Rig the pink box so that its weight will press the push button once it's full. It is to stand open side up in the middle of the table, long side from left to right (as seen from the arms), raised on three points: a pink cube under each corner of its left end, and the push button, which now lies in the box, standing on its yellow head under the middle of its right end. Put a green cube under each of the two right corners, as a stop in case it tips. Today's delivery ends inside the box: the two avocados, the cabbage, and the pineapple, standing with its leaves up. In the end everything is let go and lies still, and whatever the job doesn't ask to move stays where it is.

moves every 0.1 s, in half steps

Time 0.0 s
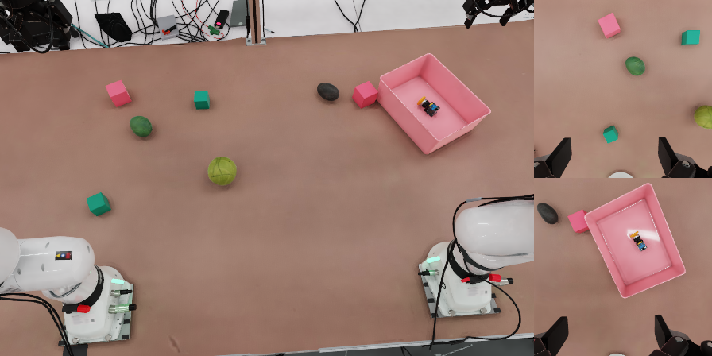C563 R630665439496600496599504510089e631610324 L365658425500600499600500504089e368610309

R506524504504496500471 L518518493
R512550507506492500471 L539536486
R521592513512486501472 L572568477
R529624512516480501488 L601590464
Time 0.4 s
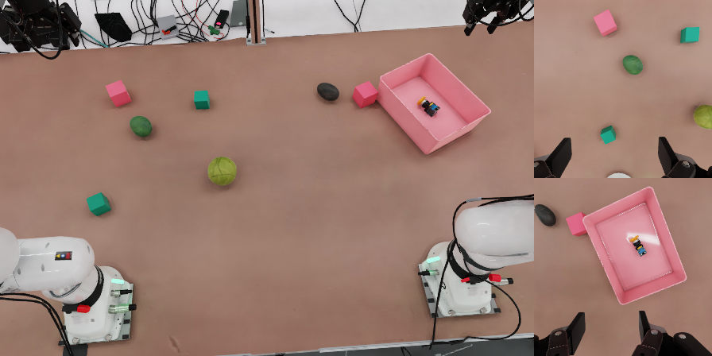C563 R631673442496600499599504514060e632610324 L370664425500600498600500503089e369610309

R538646508520476501500 L619606450
R540654503524474502500 L628612438504496498500
R538654498526472504500 L629612432504494498500
R534652496526472506500 L625612430506494496500
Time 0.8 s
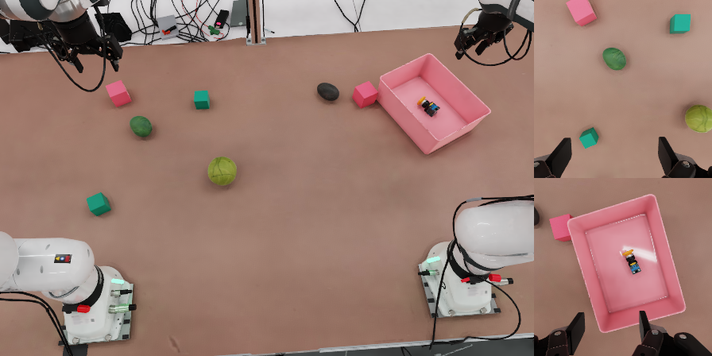C563 R638698447496600508596502526061e632610323 L389681420498600497600502504089e371610304

R532650496526472508500 L623610432506494496500
R530648500526474508500 L623610434504494496500
R532648506524474508500 L622610436504494496500
R531650514522474507500 L622610438504496496500
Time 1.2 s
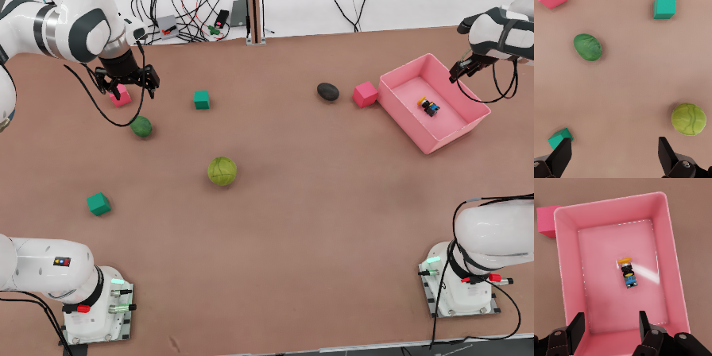C563 R642721447490598519592502539061e634610326 L408699412498600498600502505089e373610301

R531640518520476507500 L622610442504496496500
R529630522518478507500 L622610444502496496500
R523608522516482505500 L625612450502494496500
R519590521514484503500 L629616454500494496500
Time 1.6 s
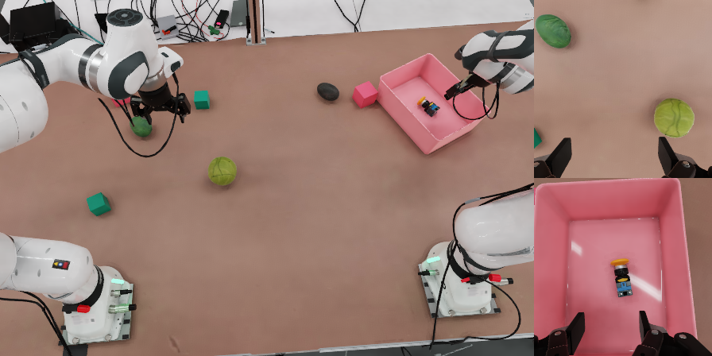C563 R647741448484595526587502548061e634612337 L426716404498600500600502506089e376610303

R513566519510488501500 L629618458500494494500
R509546517508490501500 L627618460498496496500
R505522514506494500500 L616610465
R501504516506496500500 L604600471
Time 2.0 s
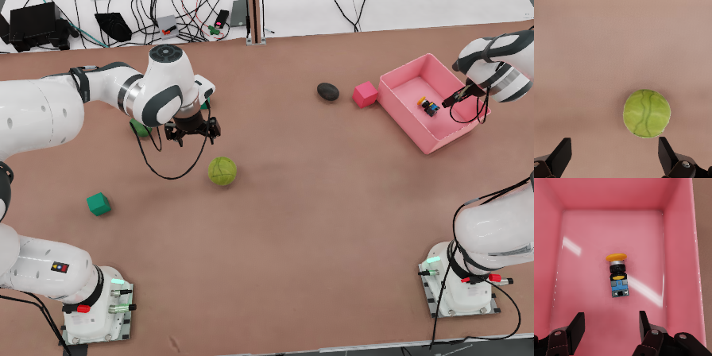C563 R648749449482595527585501552061e635614344 L442731397500600499600500507089e379611311

R499494518506496500500 L586584479
R499492518506498500500 L575568487
R499492516 L558548496
R499494516 L548532501
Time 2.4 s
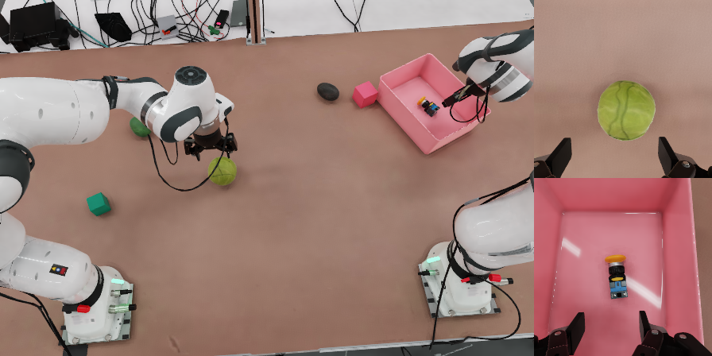C563 R649749449482594528585501552061e635614344 L454744392500600498600500508089e383614321

R497496512 L534516508
R497498510 L521504511
R498500506 L513498513
R498502504 L511494513
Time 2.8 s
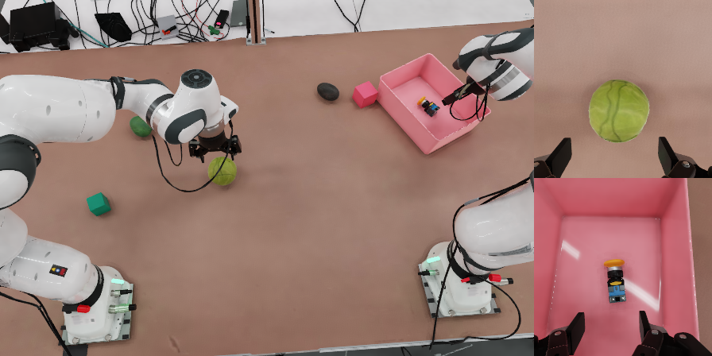C563 R648748451482594529585500553061e634614344 L456746392500600498600500508089e384615323

L509494511
L509496511
L509496509
L508500505
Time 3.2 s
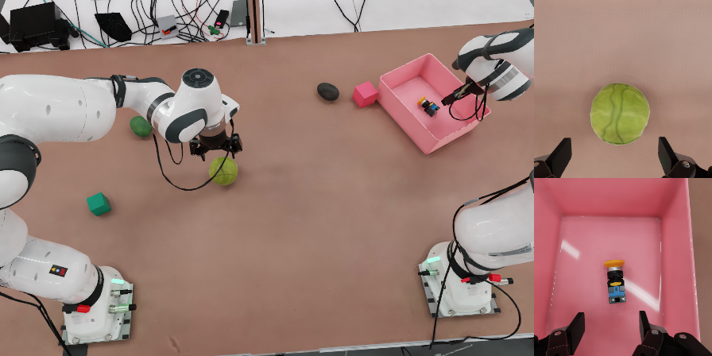C563 R648748451482594529585500553061e634615344 L457745393500600500600500508089e384615324

L506502500
L502502500
hold
hold
